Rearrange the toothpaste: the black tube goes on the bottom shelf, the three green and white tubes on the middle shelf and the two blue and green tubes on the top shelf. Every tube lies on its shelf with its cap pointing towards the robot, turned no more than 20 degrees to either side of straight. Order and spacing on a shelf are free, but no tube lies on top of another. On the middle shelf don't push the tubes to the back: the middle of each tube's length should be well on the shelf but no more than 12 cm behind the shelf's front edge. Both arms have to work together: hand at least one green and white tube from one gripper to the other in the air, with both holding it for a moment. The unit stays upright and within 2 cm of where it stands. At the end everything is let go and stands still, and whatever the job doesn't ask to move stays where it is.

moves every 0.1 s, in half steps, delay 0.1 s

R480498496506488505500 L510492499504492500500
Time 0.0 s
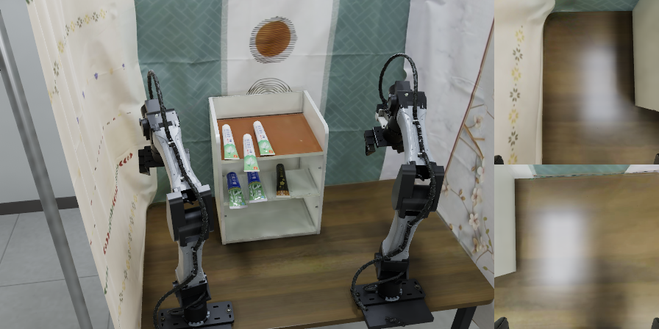C533 R600688554495588546599500511093 L442687532492587548599501514093

R460496494511474509500 L520484496508484503500
R437496480515462515500 L545472490516484503500
R424490469521454518500 L562462485520486506500
R438486472519462514500 L543468486518486504500
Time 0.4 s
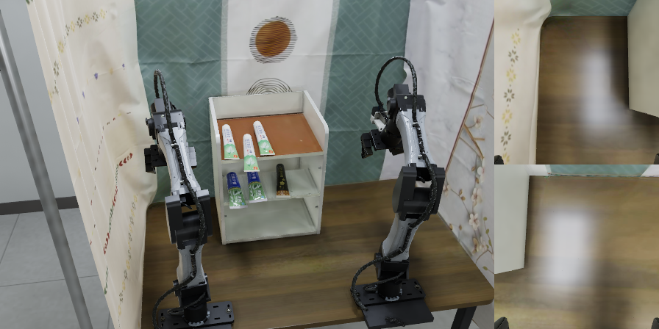C533 R593689551483586548597505526093 L452683531490584554599502515093

R434488470521460516500 L541468486520486504500
R431494468521458516500 L541472488520484504500
R421500459521452518500 L557468487524488506500
R418496455522448520500 L556462485528488504500
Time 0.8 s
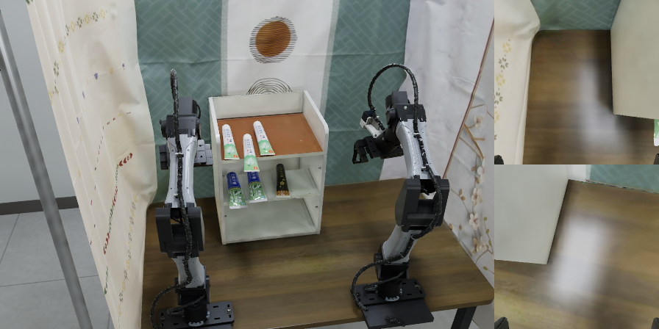C533 R583691545468581549589509544093 L463679528489578562599503514093

R420492455526448522477 L546462484528484504479
R420496453524446522477 L539464485528482502479
R420496451526446522487 L537468487530482503489
R422496449526446522500 L535470487530482503500
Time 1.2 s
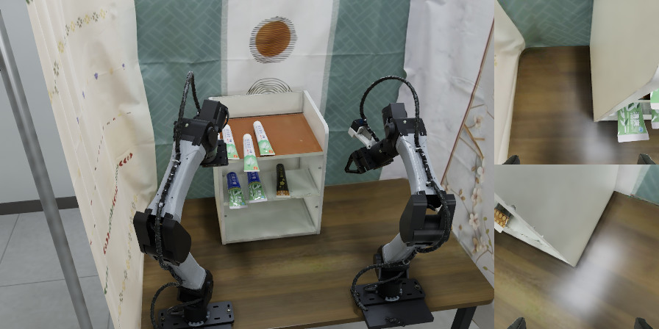C533 R574692538451574547577511563070 L473675526490570571599502512073

R426496447526446524500 L531470487532484503500
R429496445526446524500 L531468489532484501500
R431498442526446524500 L531474487532484501500
R433500440526446524500 L533476487534484501500
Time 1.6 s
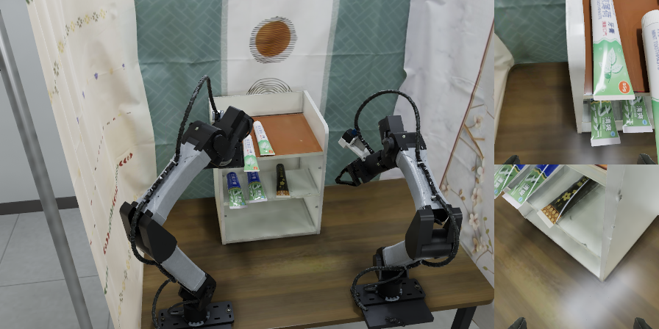C533 R563695529432562538556511582070 L485670522493558581600498510073

R443502441522452522500 L537488485528490504500
R453506444518456520500 L539496485524494506500
R464502455515464517500 L527500490519492508500
R471498465513472515500 L512500495517490508500
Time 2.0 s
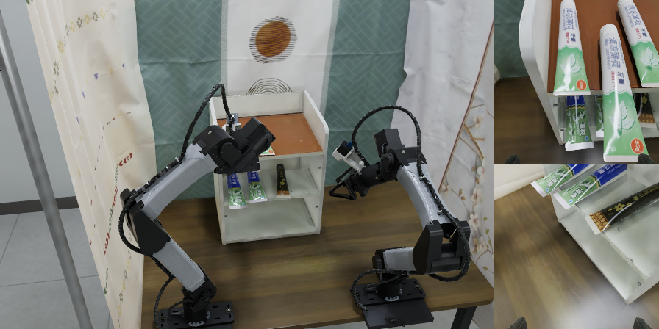C533 R558697521422555530540507591070 L494670519496550586600497507073

R475494470511476515500 L502496496518490506500
R477494470513476513500 L502496496516492505500
R479494470511478513500 L503496494516492505500
R479496470509478513500 L504498496515492507500
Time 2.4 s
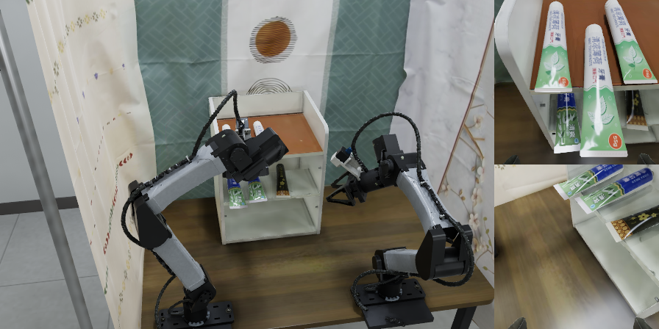C533 R555698518417551524531505595070 L498671519495546589600496508073

R481496470509478513500 L506502497513494509500
R481496470509478513500 L506502497513494509500
R483498470509480513500 L507502495513496509500
R485498471507482511500 L507504495513496509500
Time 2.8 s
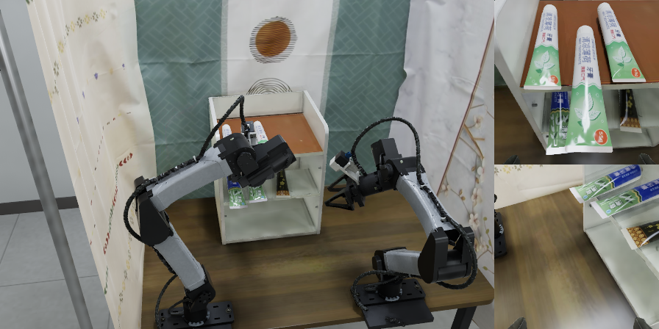C533 R553700515414547518522503597070 L502672517495542591600497508073

R486496473507484511500 L504504496513496509500
R488494479505486508500 L498500498511496509500
R490496481505488508500 L498498498509496509500
R490496479505486508500 L500498498509498509500
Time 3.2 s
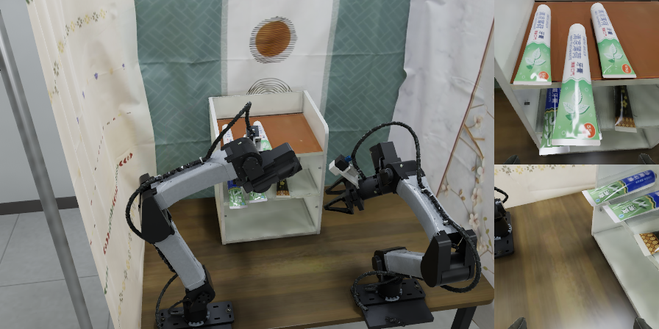C533 R552700513412545516518501598070 L504673517495540592600496508073

R490498477503486508500 L504500496511498511500
R490498477503486508500 L502500498511498511500
R492496481503488508500 L498498500509498511500
R493494485503492508500 L492496501507496511500
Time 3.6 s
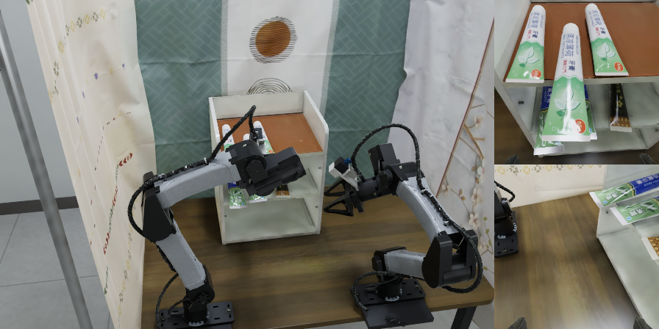C533 R551701511411544513515501599070 L506674516495538592600497507073

R495492488501494506500 L490494501507496509500
R495492488501494506500 L490494501507496509500
R495494488499494506500 L490494501507498511500
R497494490499494506500 L490494501505498508500
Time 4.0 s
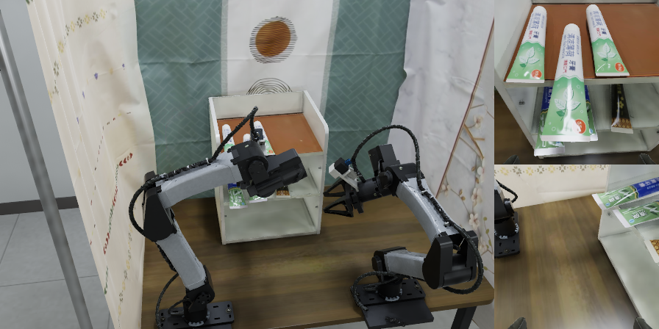C533 R551700511410542512513500599070 L505674516493536593600498508073

R499496492 L494496499503500506500
R498498496
hold
hold
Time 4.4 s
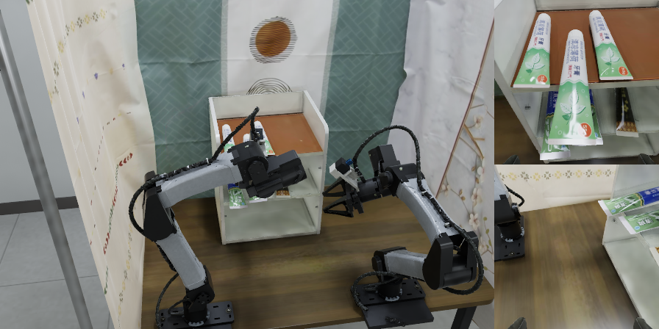C533 R551699510409540510511500599070 L504673516492535594600500508073

R502504500
R502504500
hold
hold
hold
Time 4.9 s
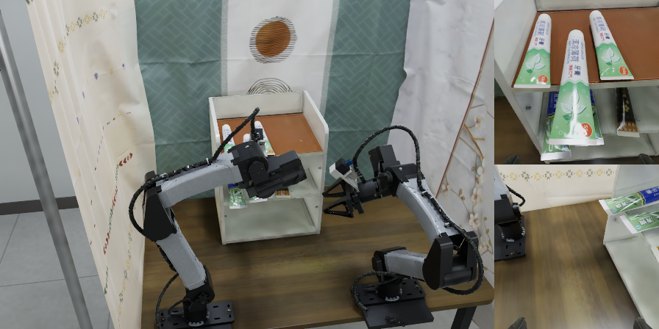C533 R551700509409541509511500599070 L504673516492534594600500508073

hold
L510504523500506498491
L522506546500512496491
L513510559501510494495
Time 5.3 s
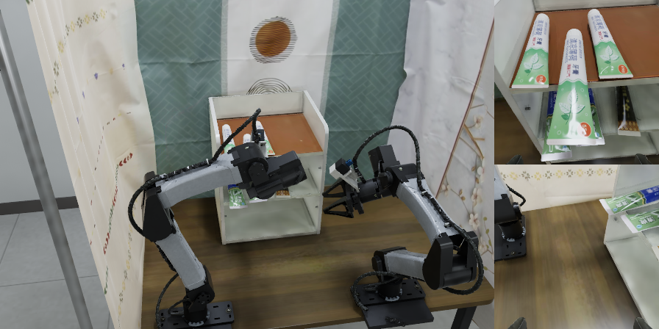C533 R551700509409541509511500599070 L504676519492534594600504508065

L509504559501510490500
L512506551501510492500
L514508545501510492500
L515512535501508492500
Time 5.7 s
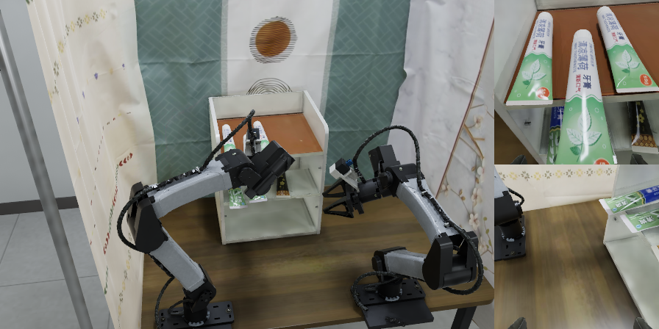C533 R551700509409541510511500599070 L501679527491534593600504508065

L509514531501506494500
L510504519501506492500
L509496511501506490500
L512488505501506488460
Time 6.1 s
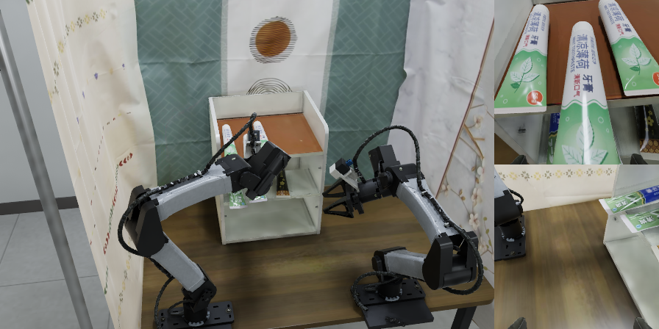C533 R551700509409541510511500599070 L501682530491535593600506508065

L510490505501504490460
L508490505501504490460
L508490505501504490463
L506490503501504492463
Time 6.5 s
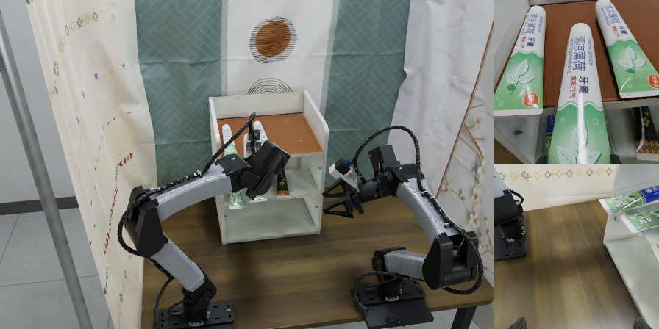C533 R551700509409541510511500599070 L502682530492535593600504507038

L504492502501502492463
L502474496
L501456490
R498498500 L507450489498512504490
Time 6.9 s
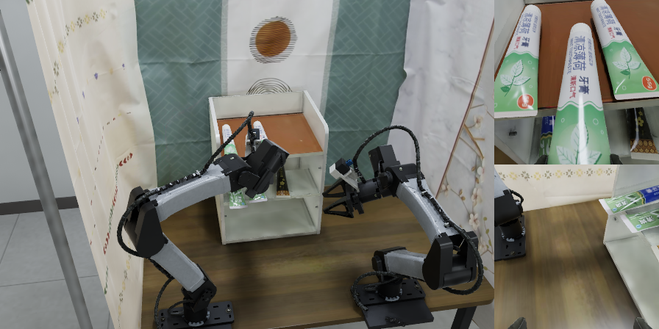C533 R551700509409541510511500599070 L502680530494536593600502505038

R498496500502498500500 L511458489493524511490
R496496502502496502500 L511452491491536513490
R494494503504494502500 L508434495493544509490
R494494501502494502500 L504432496496536502490
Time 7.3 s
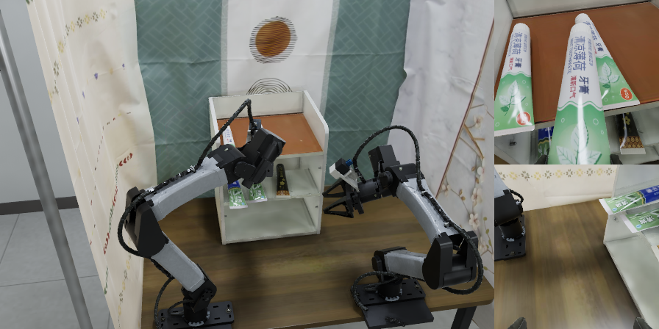C533 R551700510409541509510501599070 L503670530508538592599503490038

R492492501504492504500 L508434495498542500490
R490488501503492506500 L519448494498548500490
R490486503505490507500 L523462492498554502490
R488486503505490507500 L527470484498560500490
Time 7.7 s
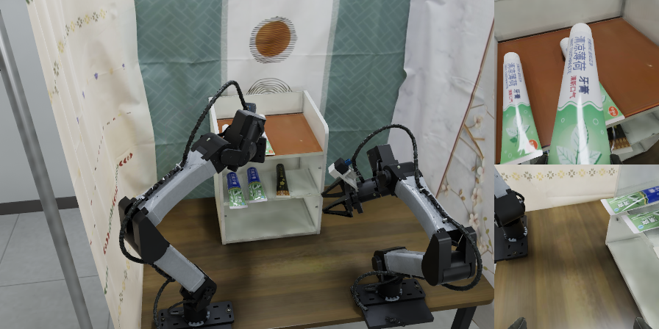C533 R550700510409540507508502600070 L503663531522540589597502475038

R488486503505488507500 L533476473500562498490
R488484501505488507500 L535480465502564496490
R488482501507488507518 L536486453504566496490
R488480501507488507518 L535496449504566496490
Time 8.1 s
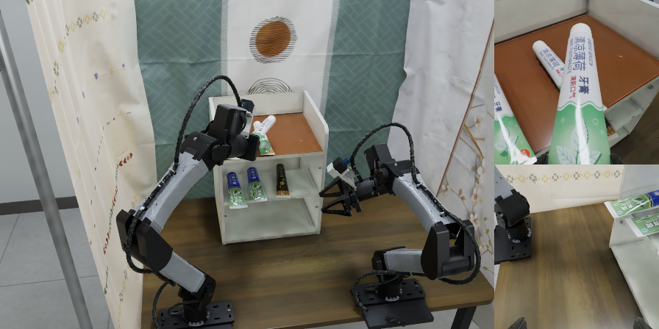C533 R549701511408539503504504600078 L503662528543541581588502452038

R488478501509488509510 L535512441504568498490
R488476503509490509500 L538524439502568498490
R488474503509488509500 L536534435504570498490
R488474503509488509500 L534538431504570498490
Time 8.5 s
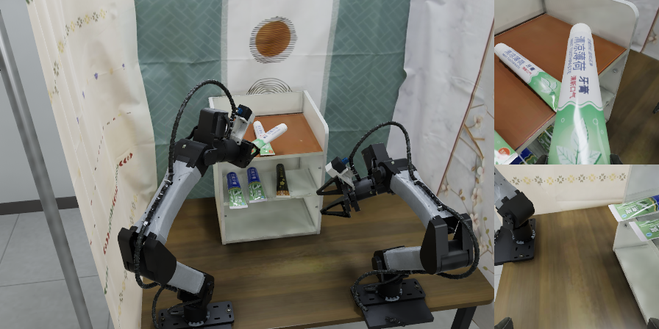C533 R548701512407537499500503600087 L504666521565540565570502429038

R486476503509488509500 L530546430506570497490
R486476501509488509500 L526550428506570497490
R486476501509488509500 L522562434506568497490
R488476503507488509500 L520570435507568495490
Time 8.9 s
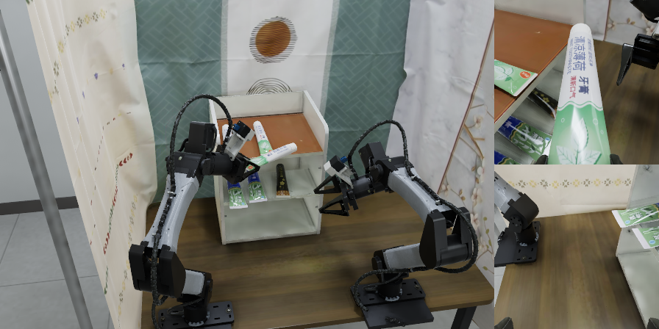C533 R546700512407535495496503600087 L504675514577540549552504415038

R488476503507488509500 L515572445503556492490
R488476499507488509500 L512568457499544490490
R490478495507490507500 L513540467499532490490
R492476495507492507500 L513520471501526490490
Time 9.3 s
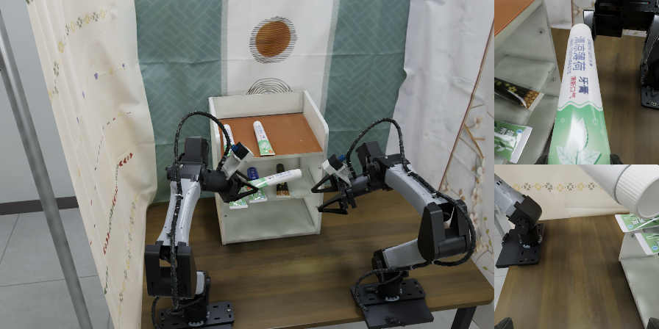C533 R545700513406534492492504600087 L504688510585540534536502407038

R492476495507494507500 L514508475503524490490
R492476495507494507500 L512514477499522490490
R493478493505494507500 L512520479495520492490
R494480495504494504500 L510520481493520491490
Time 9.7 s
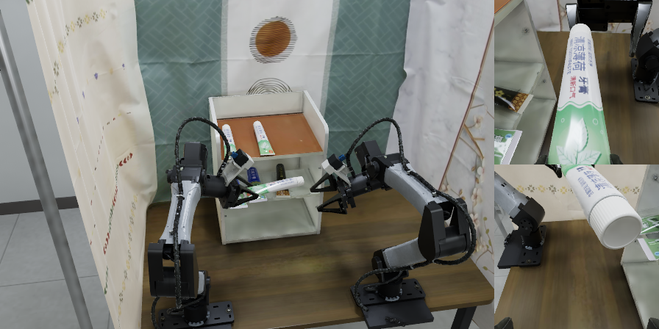C533 R544699513406532490490502600087 L505690509588539529529506404038

R494484495504496504500 L512520481493520491490
R494484495504496504500 L512520481495518490490
R495486493 L512520479495518490490
R494488495500496502500 L510518481493518489490
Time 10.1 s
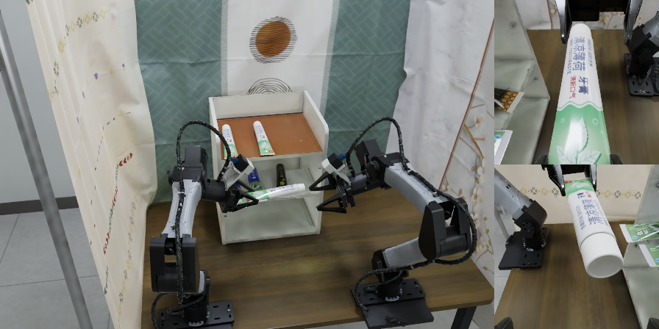C533 R544698512406531489489500599087 L505695508589539523523506403038

R494488495 L509514485493516489490
R496488496500496502500 L509514485491514489490
R497486494 L510514483491514489490
R497488494 L510510483491514487490
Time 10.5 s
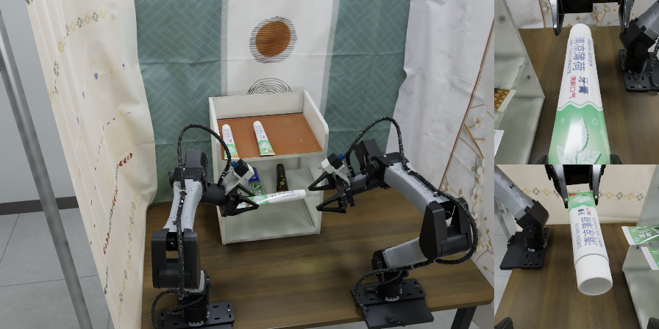C533 R544697512406531488488500599087 L505697508590539520519506402038

R497488492500496502500 L512510483489512487490
R497490494 L510508483489510487490
R496490496 L510500483491508489490
R498488496 L509492485493508489490
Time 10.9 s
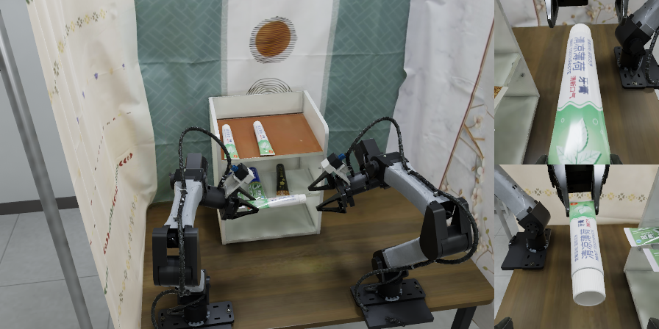C533 R543697511406531487487500599087 L506700508591539517517505402038

R498490496 L509492487491508489490
R498488496 L509492487491508489490
R498492496 L509492485491506489490
R498496498 L507490487493506489490
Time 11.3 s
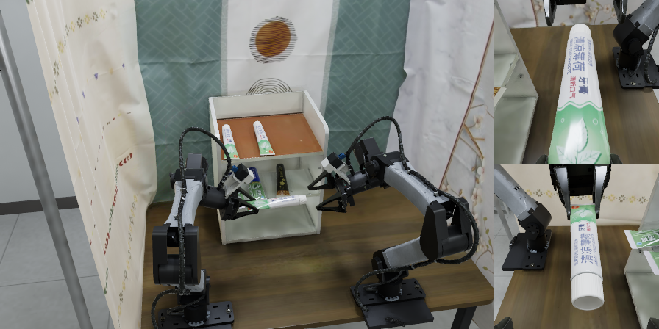C533 R543696511406530487486499599087 L506700507591538515515503401038

L505492488495504492490
L505496492494502495490
L502498496
hold
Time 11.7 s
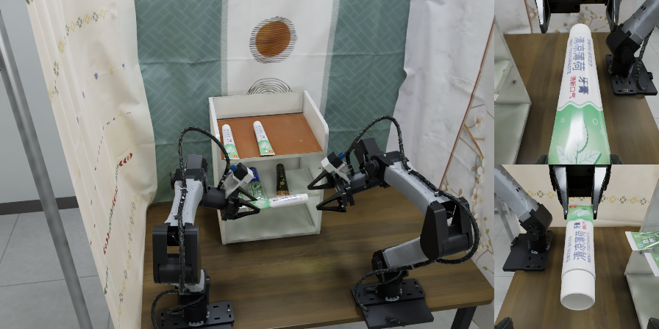C533 R543696511406530486486500599087 L507699506593535513514501401038

hold
hold
R486498505500506498500 L513498511500496500490
R471498511500512496500 L526496520500492500490
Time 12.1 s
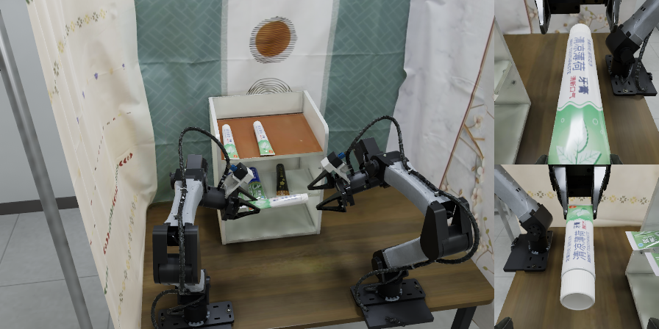C533 R542696510406530486485501599087 L507699506593534513514499401038

R467502509501510494500 L534496521502494502490
R471508507501512494500 L532494521506492503490
R479512512501510494500 L526496520506492505490
R483518511501510494500 L523502516504494504490
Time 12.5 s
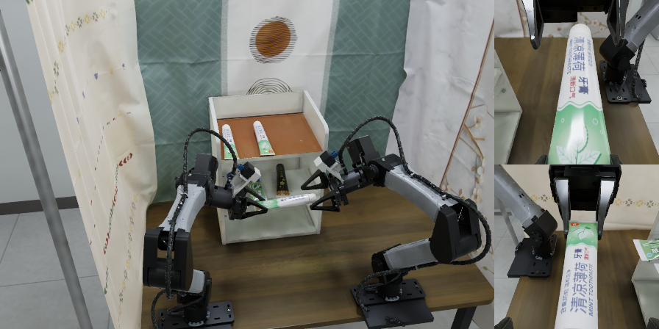C533 R537694508406531484484502599087 L513699505594533510511497401038

R491516515502510496465 L513502517506494505490
R497516514504510496465 L504502520508492505490
R501512516504508496481 L500502520508492505490
R501512514506508497500 L500502518510492505490
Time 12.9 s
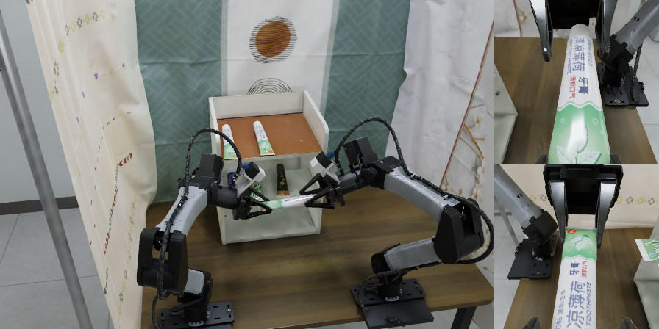C533 R536695508406532485485504599053 L515698505594533509511495401038

R501512512504506496500 L499502516510494505490
R501512512504506498500 L499502516510494505490
R501510510504506498460 L499502514508494505490
R501508508504504498460 L499500510506496503490
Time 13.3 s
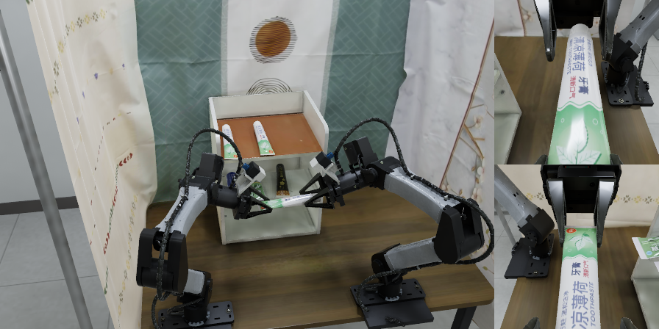C533 R536696509406533487487503599034 L515699507593535512513498401038

R500502504502502500466 L499500506
R500502504502502500472 L499500506
R500502504502502500472 L499500506
R500502504502502500472 L499500506
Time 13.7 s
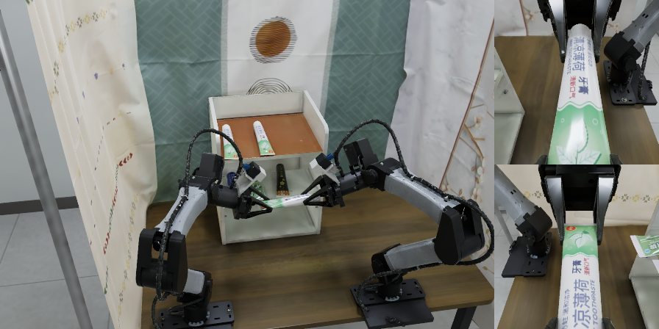C533 R536696509406533487487502599029 L515699507593535512513498401038

R500500504 L499498506
L499498506
L500498504
L500498504
L500498504
L500498504
L500500504500498500524
L500500504500498500524
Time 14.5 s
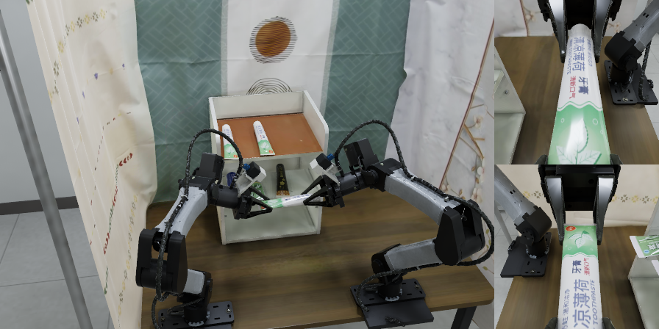C533 R536696509406533488487501599029 L515699507593535512514499401040

L500500504500498500521
R500498496 L498502496
R499496494 L499504492
R499496494 L499504492
